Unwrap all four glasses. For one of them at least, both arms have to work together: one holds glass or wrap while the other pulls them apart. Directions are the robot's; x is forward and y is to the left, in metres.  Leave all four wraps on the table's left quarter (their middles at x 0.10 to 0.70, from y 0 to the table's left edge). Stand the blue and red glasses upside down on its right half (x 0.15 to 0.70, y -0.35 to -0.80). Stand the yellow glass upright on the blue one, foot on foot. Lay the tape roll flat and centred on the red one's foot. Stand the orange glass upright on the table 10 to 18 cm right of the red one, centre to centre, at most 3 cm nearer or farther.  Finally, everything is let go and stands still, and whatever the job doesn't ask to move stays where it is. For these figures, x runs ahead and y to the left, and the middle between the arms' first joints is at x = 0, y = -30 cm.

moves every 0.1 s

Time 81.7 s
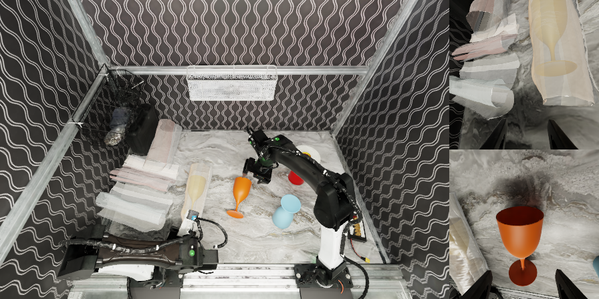C551 R528696367471596503592529473069 L459700318474560575587549491042

R500496501 L499496502
R500496501 L499496502
R499496501 L499497502
R495506501501500501526 L497510506502501501500
R492515501501499501526 L496524509502503501500
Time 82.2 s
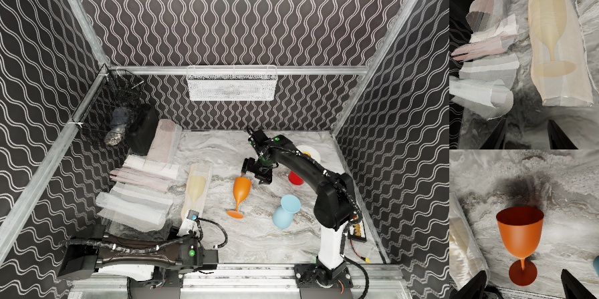C551 R528696367471596503592529473088 L459701319474560576587549491042

R488525501501499501513 L494534513502504501500
R487532501 L496536517502504500500
R487536503 L502527522503504499500
R487539505 L505519525503504498500
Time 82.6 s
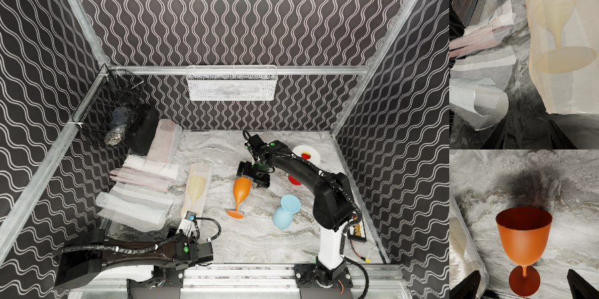C551 R525701366470595504592530475095 L454712323473561575586550490042

R488541506 L507512526504505498500
R489541505 L507508524504505499500
R491537505 L506506521504505500500
R494529503 L506504515503504501500
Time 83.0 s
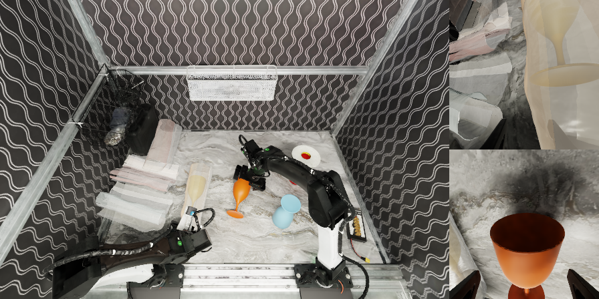C551 R522709367469595504592531475095 L455714329475560576586550489042

R496526503 L505503510503503500500
R497526502 L504501506502502500500
R498527501498500498500 L500502503
R498529500497500497500 L498503502
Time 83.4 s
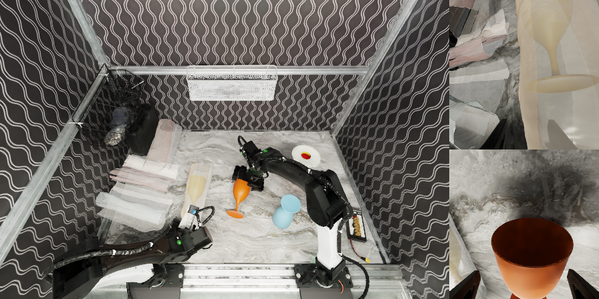C551 R520711368468595505591532475095 L456714330477559577586550487042

R498529499497500497500 L498503502
R498528499497500497500 L498503502
R499526499498500498500 L498503501
R500523499 L498503501
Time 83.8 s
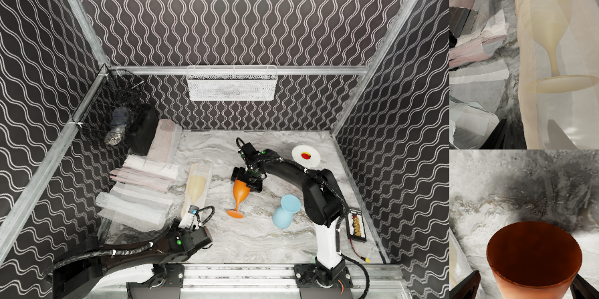C551 R519714368468595505592532475095 L456714330477559577586550487042

R501521498498500498500 L498503501
R501519498498500498500 L498503501
R502519498498500497500 L498503501
R502519497497500497500 L498503501
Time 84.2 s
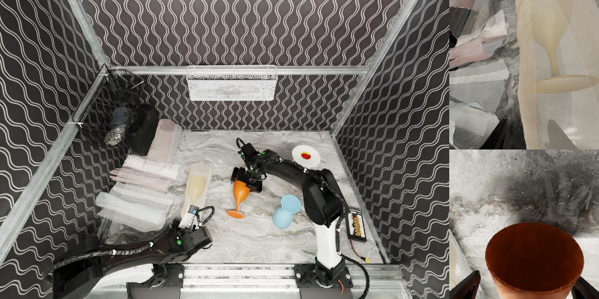C551 R519714368468595505591532475095 L456714330477559577586550487042

R502519498497500497500 L498502501
R502518498497500497500 L498501502
R502518498497500497500 L499500502
R502518498498500497500
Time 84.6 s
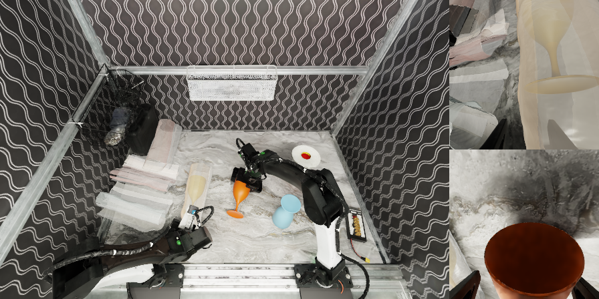C551 R519715368468595505591532475095 L456715331478559578586549488042

R502518498498500497500
R502518498498500497500
R502517498498500497500
R503518498498500497500
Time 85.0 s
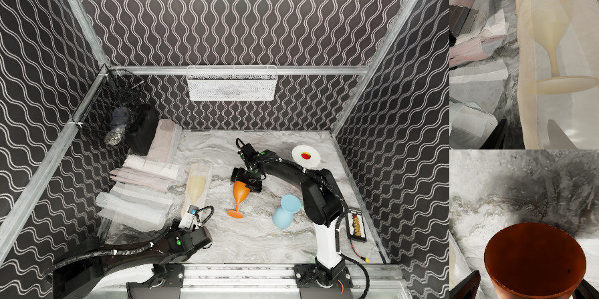C551 R519715368468595505592532475095 L456715331478559578586549488042

R503516498498501498500
R503514499498501498500
R502513499
R502512500
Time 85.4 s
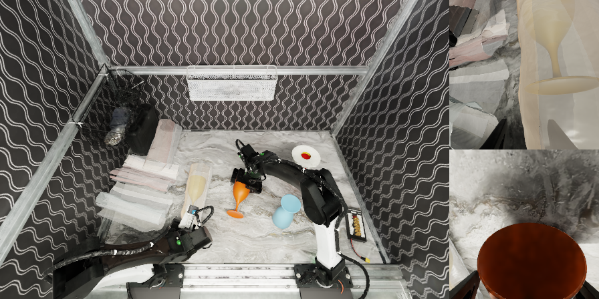C551 R519716367469595504592531475095 L456715331477558578586549488042

R502512500
R502512500
R502512500
R502512499
R502512500
R502512500
R502512500
R502512499
R502511500
R502510499
R502508499
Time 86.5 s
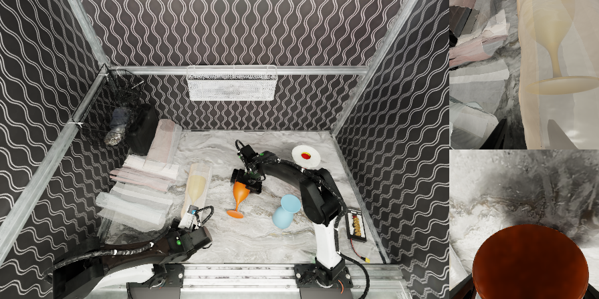C551 R519717368469595504592531475095 L456715331477558578586549488042

R502507500
R502508499
R502508499
R502507499
R502508499
R503508499
R503508499
R502508499
R502508499
R502508499
R503508499
R502508499
R502507499
R502506499
R502505499
R502505499
R502505499
R502505499
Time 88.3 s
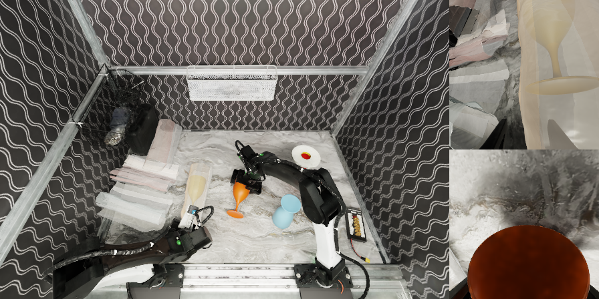C551 R519718367469595504592531474095 L456715331477558578586549488042

R501504500
R501503500
R501502500
hold
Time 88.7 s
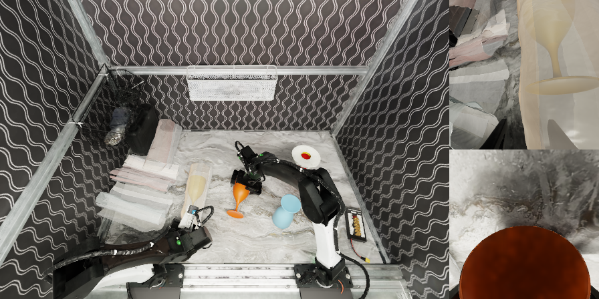C551 R520719367470595503592530474095 L456715331477558578586549488042

hold
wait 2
R501500501500500500460 L500500500500500500460
R500500501500500500460 L500500500500500500460
R500500501500500500460 L500500500500500500482
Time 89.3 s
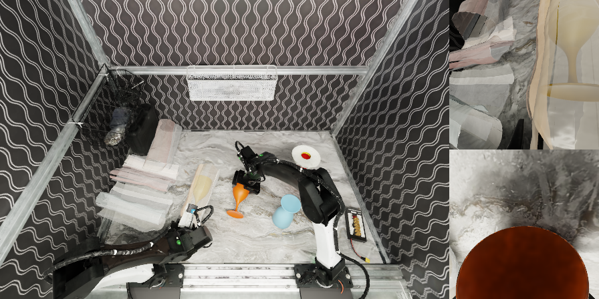C551 R520719367470595503592530474079 L456713332476554580587549493007

R500500501500500500460 L502508494494503500494
R500500501500500500460 L501506495495503501494
L501505496496502501494
L500506496495502501494
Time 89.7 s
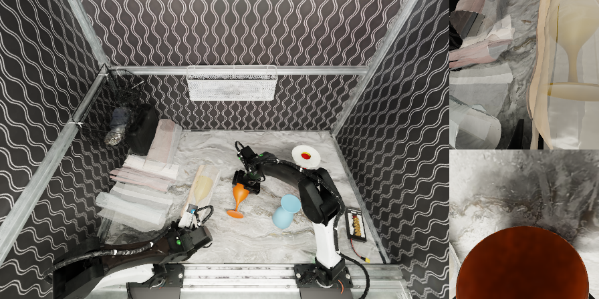C551 R520719367470595503592530474079 L456713332476555580587549492007

L500506495495502501494
R502476502505500498490 L500488496496503501494
R503452503510500497490 L499472496495502501494
R513432508516500495490 L499459496495502502494
R521414513521500496490 L498451498497501501494
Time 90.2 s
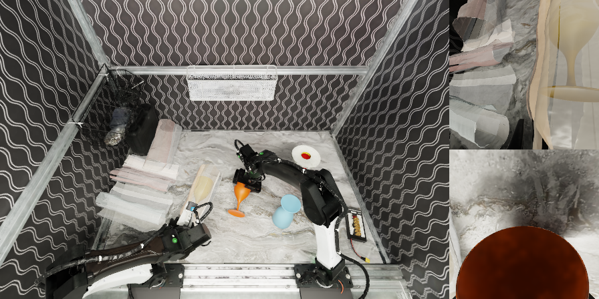C551 R522713368475596508593526475079 L456706331478559578586549488007

R518426512518500498490 L496465499
R526431515519500497490 L493465499
R535438517519500495490 L492462500
R545435520520500493490 L495450501
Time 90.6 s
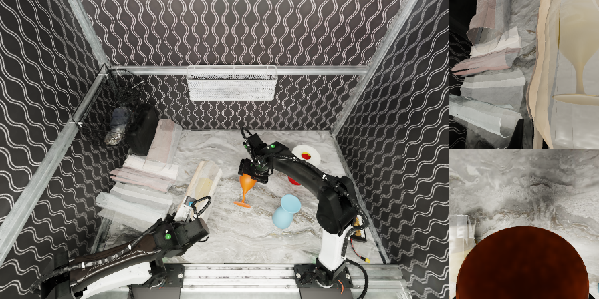C551 R528696372478595523594527480079 L455695331478560577586550486007

R549424524524500493490 L495446502
R533436518520499496490 L494462501
R533436516521499495490 L490461500501498499494
R536436517521499494490 L487456500501498499494
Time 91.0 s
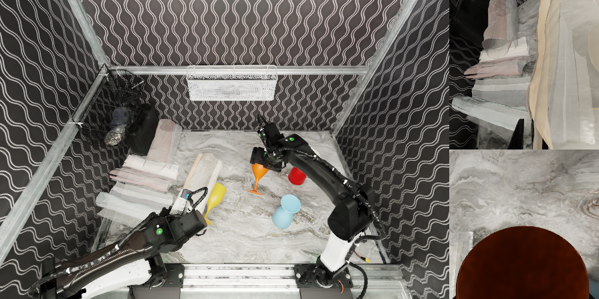C551 R539681378483591539595525483079 L454683331478560577586549487007

R542429520523499494490 L480441502501499493494
R534437516520499496490 L484454502501499493494
R535433515522499496490 L480454501500501491494
R536431515522499494490 L478459500499500488494
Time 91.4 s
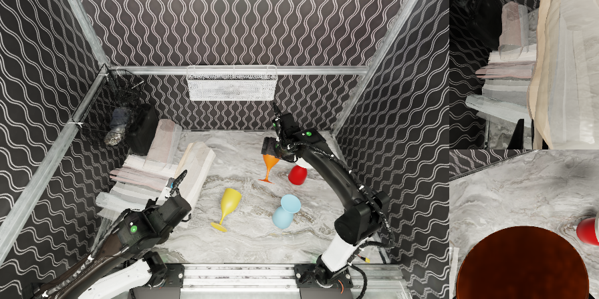C551 R550668384488584552597522486079 L447668332479561576590542491007

R541424518525499494490 L473455502500496482494
R533435514521499495490 L486466501502499485494
R532441510520499496490 L501480501504501487494
R529444509520499496490 L510492501504500489494
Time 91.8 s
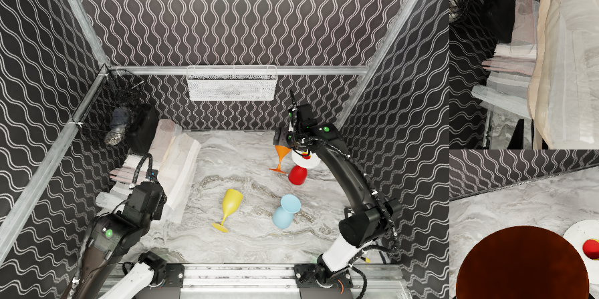C551 R560656389493578563598518489079 L439661331480565573595531499007

R531443510522498496490 L504493501506493488494
R526446509521499497490 L501492501506492489494
R530447507523499497490 L499494501507488489494
R534451505523499497490 L497496500507486489494
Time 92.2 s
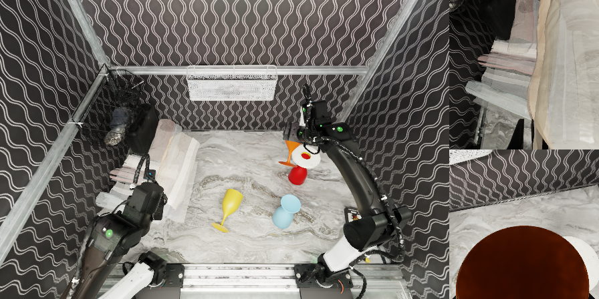C551 R570649392496570571598515490079 L439662330481566572597524504007

R539455504524498496490 L495498500507483489494
R531459504521498498490 L494498501506484491494
R529462503522497497490 L494499500506483491494
R529465503523496497490 L493500500506482491494
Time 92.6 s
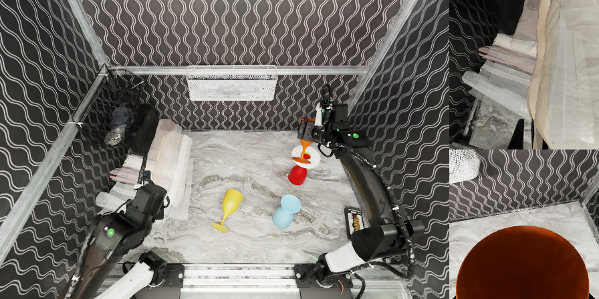C551 R582646392500562579599513490079 L438663329477567571597516516007

R535468501524495496490 L493501500507481491494
R529464501522496497490 L493500501506484493494
R527460502524495497490 L493500501506483493494
R527459502526495496490 L492500500507482492494
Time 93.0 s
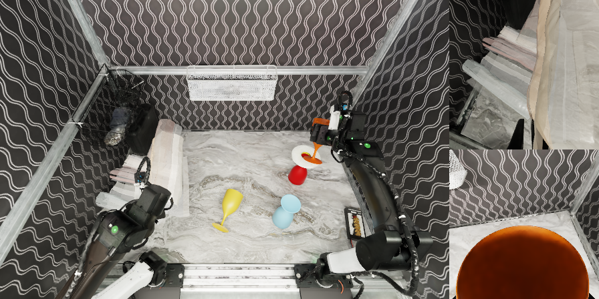C551 R595647392502554584599511490079 L437665329472567568595509529007

R533463500526495495490 L492501500507481492494
R527462500523496495490 L492500500506484493494
R525459501525495494490 L491501501506483494494
R525459500526494493490 L491502502507482494494
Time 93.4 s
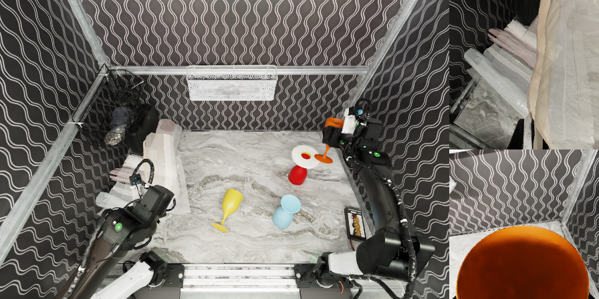C551 R607647393504544590599510491079 L436667328468568565591503542007

R532461498527494493490 L489504502507480494494
R525460498524495493490 L491502502507484495494
R521464499524494492490 L489503503507483496494
R520470499525493491490 L486504504507481497494
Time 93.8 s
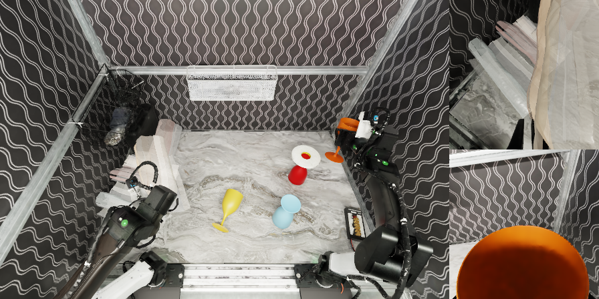C551 R619648393505533594599509491079 L434670328463569562585498553007

R526479497525494490490 L484507506507478497494
R520475497522496491490 L488503506507483498494
R509481500520495491490 L488503508508483498494
R500491502519494491490 L487503509510482498494
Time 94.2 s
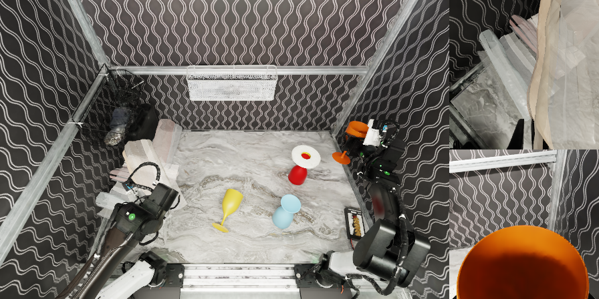C551 R628652392506522597599508492079 L431674328455570555575497566007

R501507501517494492490 L485506510510480498494
R502502500514496493490 L488503510509484499494
R501499500514497492490 L488502511510483499494
R498496500515497492490 L487503511510482499494
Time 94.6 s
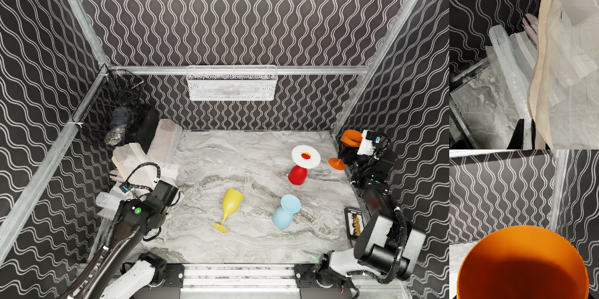C551 R629664392504519598600507494079 L428678329448570549565495576007

R497505500514497492490 L485507510509480500494
R498502500512497493490 L488504509509484500494
R498503500512498493490 L487510510507485501494
R498501500513498492490 L486516511506484502494
